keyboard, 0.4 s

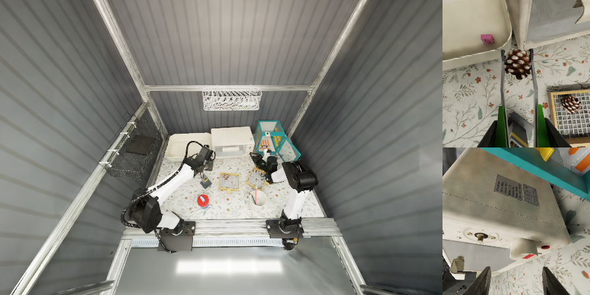R 224 785 564, -48 21 85, 44 90 3, 53. L -99 708 446, 7 81 59, 99 1 -13, 41. Camera 882, -1 77 63, 100 1 0

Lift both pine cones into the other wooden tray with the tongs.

L> d40 s26 i2 e2 x5
